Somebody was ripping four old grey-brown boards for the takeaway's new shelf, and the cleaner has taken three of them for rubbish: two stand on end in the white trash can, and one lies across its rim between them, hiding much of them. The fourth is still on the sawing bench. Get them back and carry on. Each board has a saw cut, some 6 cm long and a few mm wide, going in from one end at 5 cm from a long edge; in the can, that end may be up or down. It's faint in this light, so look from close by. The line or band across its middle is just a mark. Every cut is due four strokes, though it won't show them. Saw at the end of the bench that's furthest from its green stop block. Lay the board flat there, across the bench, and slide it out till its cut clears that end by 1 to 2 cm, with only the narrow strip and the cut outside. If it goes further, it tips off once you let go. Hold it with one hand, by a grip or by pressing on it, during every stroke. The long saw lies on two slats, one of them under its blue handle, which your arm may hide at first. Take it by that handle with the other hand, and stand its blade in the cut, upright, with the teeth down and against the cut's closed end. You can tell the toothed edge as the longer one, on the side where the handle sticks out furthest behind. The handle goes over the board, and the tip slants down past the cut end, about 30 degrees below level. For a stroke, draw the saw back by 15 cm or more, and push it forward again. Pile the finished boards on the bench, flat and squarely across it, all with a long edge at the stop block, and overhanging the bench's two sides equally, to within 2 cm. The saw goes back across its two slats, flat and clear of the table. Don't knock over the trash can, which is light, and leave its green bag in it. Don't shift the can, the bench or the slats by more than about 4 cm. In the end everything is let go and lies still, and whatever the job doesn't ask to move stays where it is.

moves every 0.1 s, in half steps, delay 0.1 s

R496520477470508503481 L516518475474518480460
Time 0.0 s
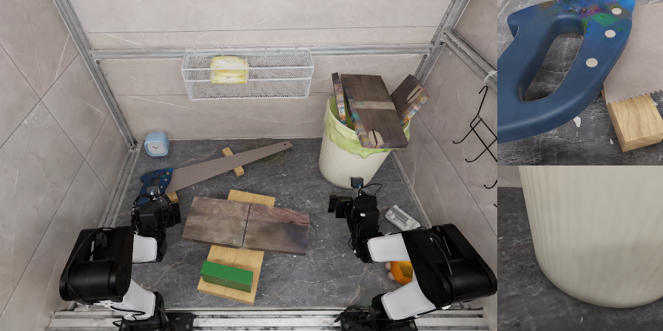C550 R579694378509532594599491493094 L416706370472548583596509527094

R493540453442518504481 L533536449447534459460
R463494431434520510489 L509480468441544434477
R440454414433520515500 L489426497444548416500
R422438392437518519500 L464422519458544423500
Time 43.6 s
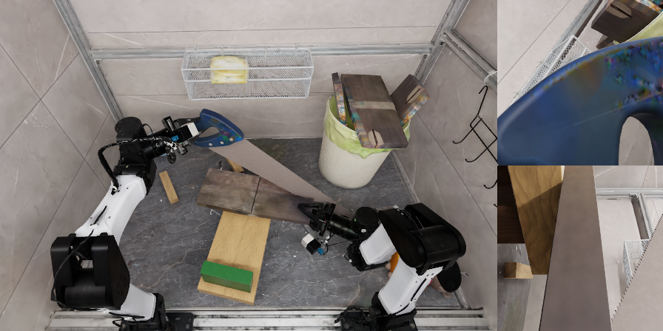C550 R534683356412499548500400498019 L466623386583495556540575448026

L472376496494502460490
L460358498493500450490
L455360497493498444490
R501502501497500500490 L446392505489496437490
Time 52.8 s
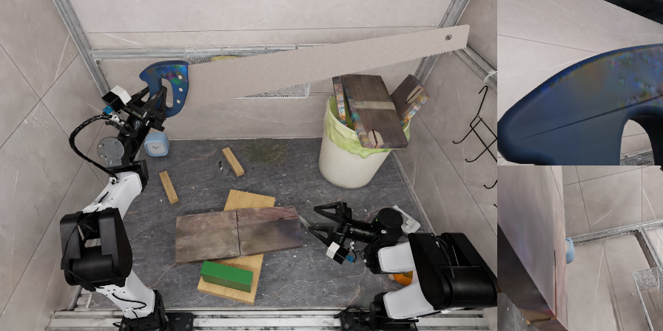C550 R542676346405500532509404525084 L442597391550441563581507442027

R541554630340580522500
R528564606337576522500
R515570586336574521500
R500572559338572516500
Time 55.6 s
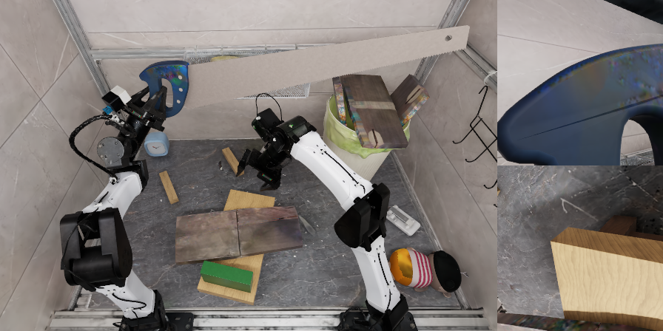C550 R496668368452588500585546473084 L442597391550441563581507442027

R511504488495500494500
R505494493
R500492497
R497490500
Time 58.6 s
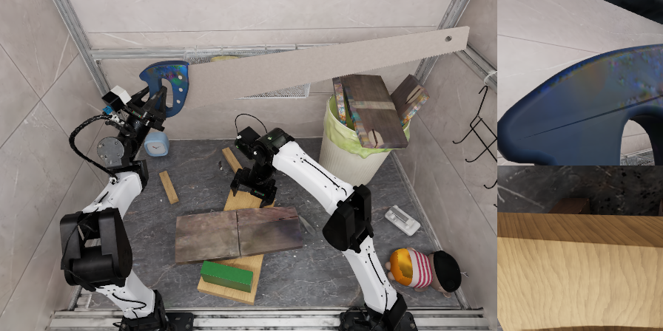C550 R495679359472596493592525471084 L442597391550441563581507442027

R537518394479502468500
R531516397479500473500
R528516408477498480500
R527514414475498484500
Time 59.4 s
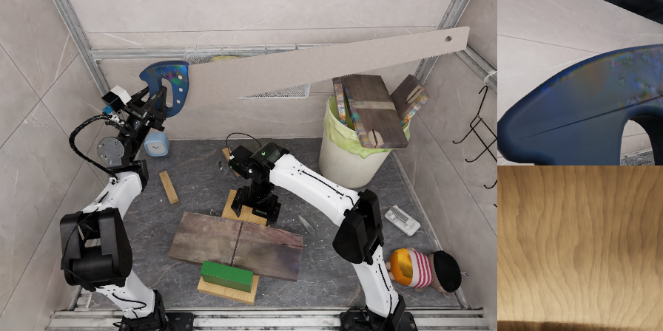C550 R499681343484598487596512474084 L442597391550441563581507442027

R511504434476480497500
R512502441478486496500
R511502447479492495500
R511502450480494496500
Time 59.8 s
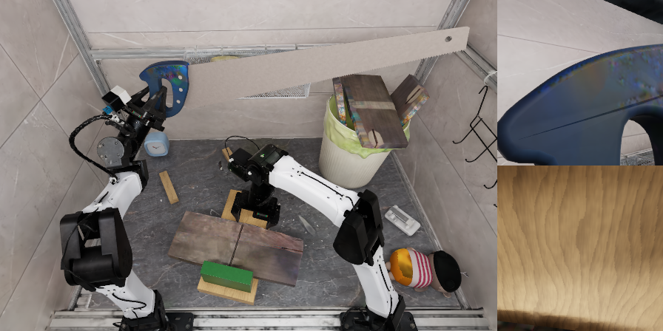C550 R499682341484597484597512480084 L442597391550441563581507442027

R511502452480494496500
R511502452482494495500
R509500459483496496500
R509498465486498496500
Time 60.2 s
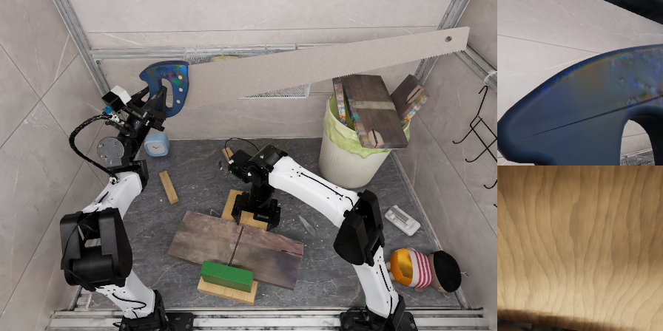C550 R499682339485597481598512482084 L442597391550441563581507442027

R510500467486498496500
R510500467486500496500
R509500468485500495500
R509500468485500495500
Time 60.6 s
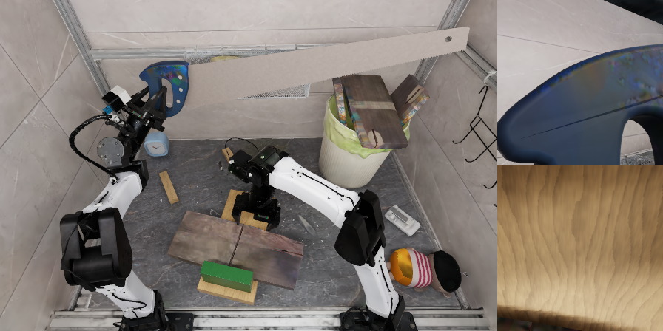C550 R499682339484597481598513483084 L442597391550441563581507442027

R509500468485500495500
R509496489491514492500
R511494512496526490500
R509472525501528499500
R504454534507526507500
R506428551520522522496
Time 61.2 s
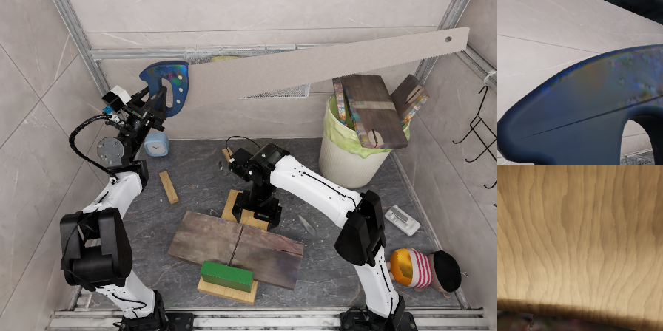C550 R499680339484597481596511476084 L442597391550441563581507442027

R509404576538518536500
R545394602554528546500
R580402619564536550500
R611420621567546550500
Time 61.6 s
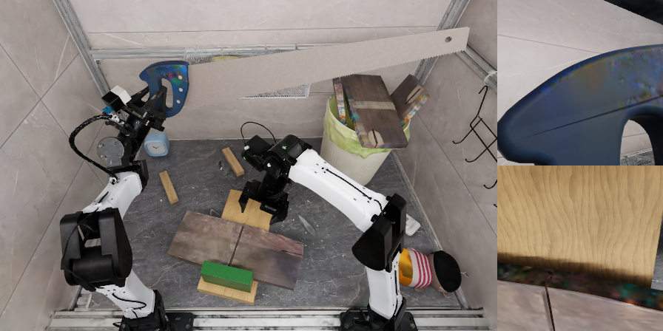C550 R508667341467594492590529467081 L442597391550441563581507442027

R616426627569550553500
R618426626573552555500
R620420626578554557500
R626412620583554554500
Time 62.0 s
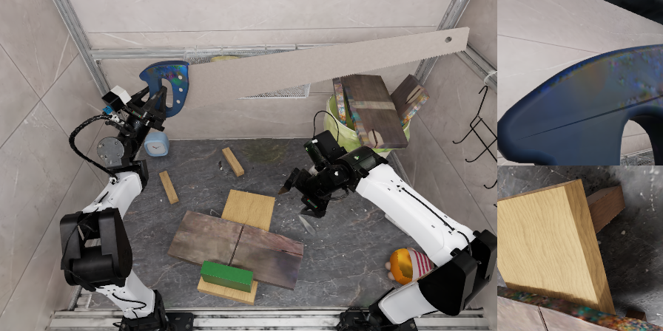C550 R528662348450585519573553456081 L442597391550441563581507442027

R632402618588556553500
R637392614591556548500
R644384610592556543500
R649378603591554539500
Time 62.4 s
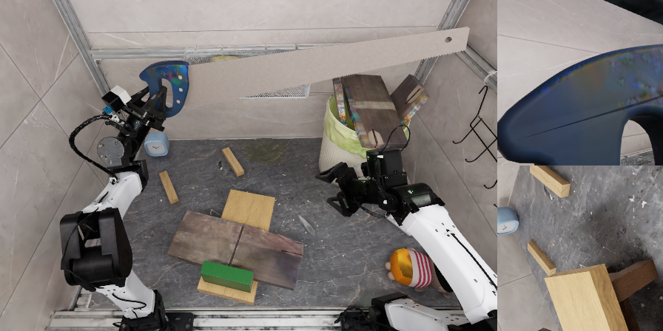C550 R551657357444560557543580457081 L442597391550441563581507442027

R655374595592552533500
R660374585588550529500
R663374574584548525500
R659390564572544521500
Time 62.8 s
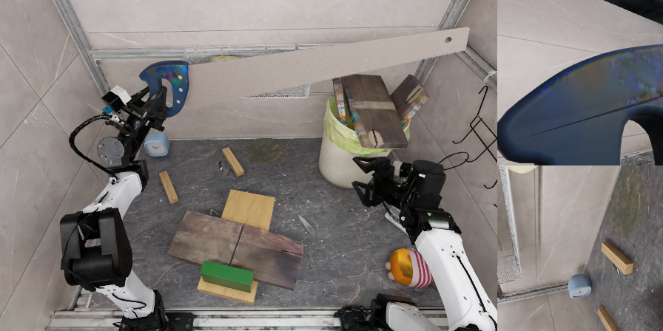C550 R574651368455531584515595474081 L442597391550441563581507442027

R655410557563540519500
R626440545545532511500
R602460533534528505500
R565452519529520496500
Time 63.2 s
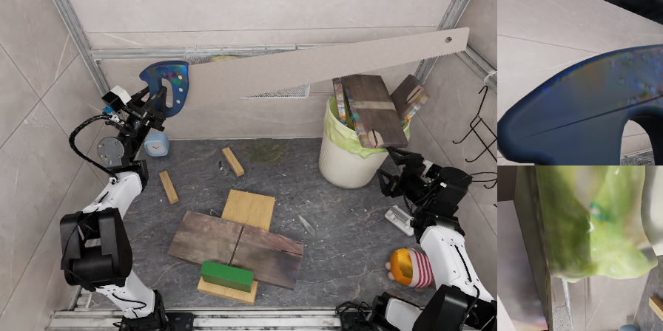C550 R594649376468513594498599486081 L442597391550441563581507442027

R546450512527516492500
R539448511526516490500
R539452511525516489500
R541456509522516488500
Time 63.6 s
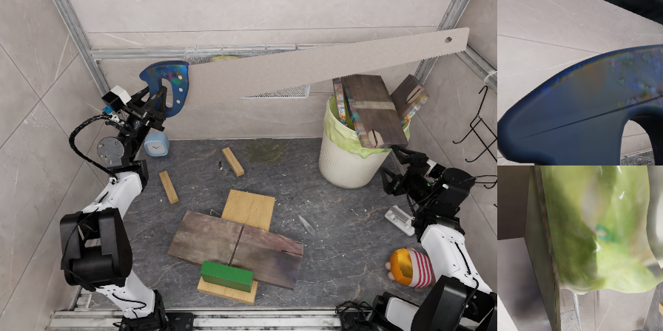C550 R596648376469509595495599489081 L442597391550441563581507442027

R541460509522516488500
R534462508520516490500
R522462507518512490500
R514468504515508492500
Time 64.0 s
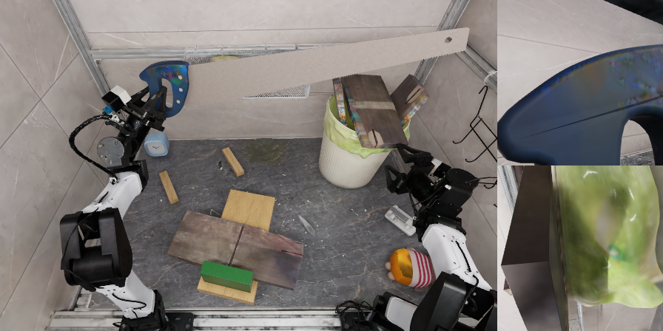C550 R599646377473506596497600492081 L442597391550441563581507442027

R508474503510504493500
R504480502509502495500
R501488501506500497500
R500492500
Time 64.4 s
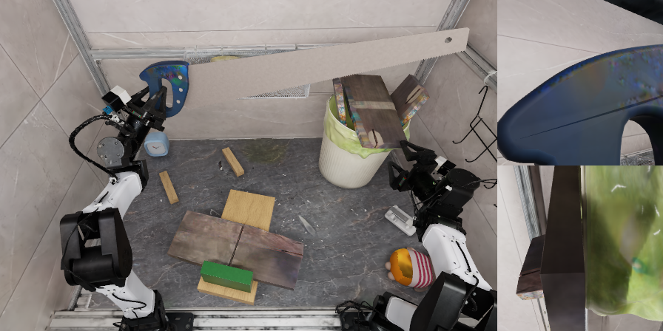C550 R600643378476502597499600497081 L442597391550441563581507442027

hold
hold
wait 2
R500496521500502500500
R502492541501504499500
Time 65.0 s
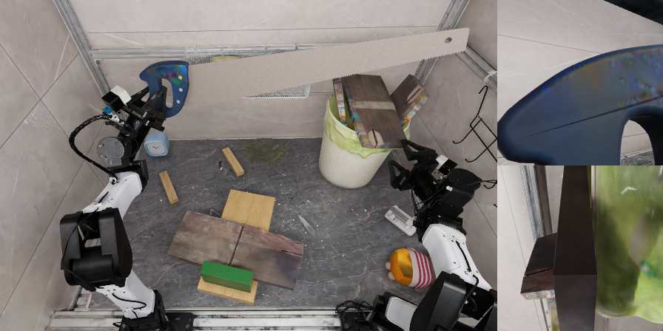C550 R601643378476501597500600499081 L442597391550441563581507442027

R498490561
R489488569
R485488561503500497500
R484490554501498499500
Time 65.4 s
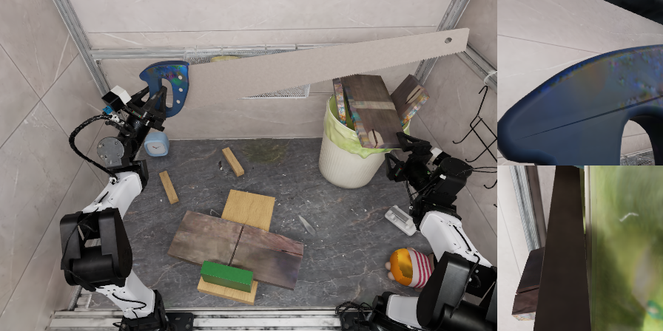C550 R600644388476503597499600497081 L442597391550441563581507442027

R490490533
R492490515
R494492505
R494492503
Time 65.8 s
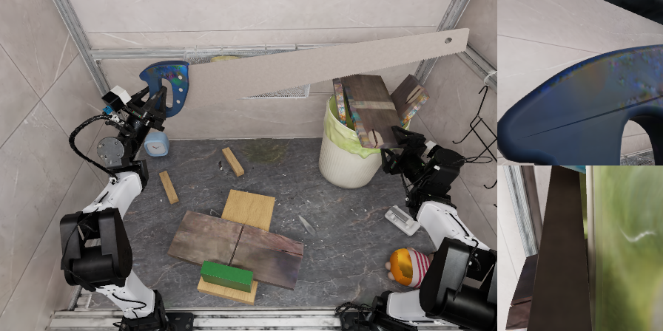C550 R600644392476503597499600496081 L442597391550441563581507442027

R494492503
R494492503
R494492503
R496494501
R499496501
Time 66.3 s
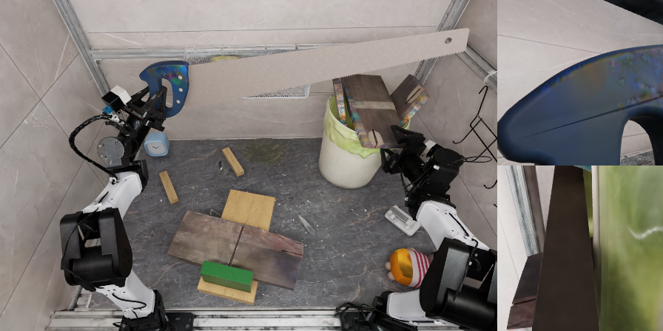C550 R599643392476503597499600497081 L442597391550441563581507442027

hold
hold
hold
R500500500501500499460
R500500500500500500460
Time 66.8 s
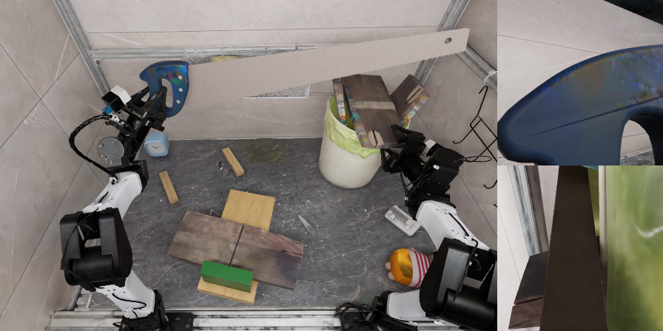C550 R599642393476502597499600498071 L442597391550441563581507442027

R500500500500500500460
R500502500500500500460
R500502500500500500468
R499502499499500501481
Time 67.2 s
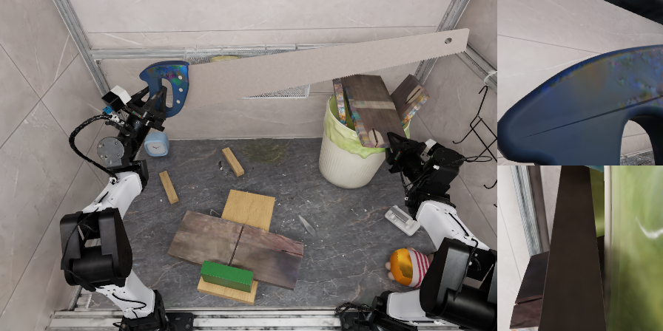C550 R599642393476502597500600498019 L442597391550441563581507442027

R499502499499500501481
R499502499499500501481
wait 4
R499484493507500502490
R496464487513498502490
R496448471515498502490
R493430456518498502490
R493414432517498501490
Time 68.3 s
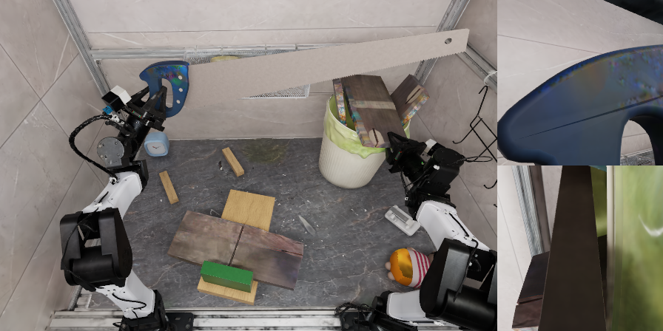C550 R599641392476501597499600498019 L442597391550441563581507442027

R490400417517496501490
R494384406520496498490
R491372403526496493490
R488358403533496489490
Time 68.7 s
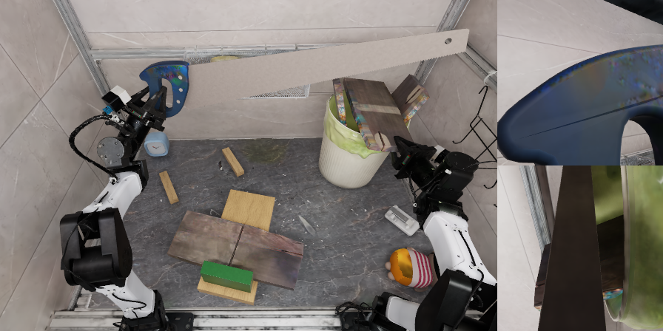C550 R599636382477504597492599494019 L442597391550441563581507442027

R487342404538494485490
R488336417544496480490
R488330430550498474490
R484348450550498472490
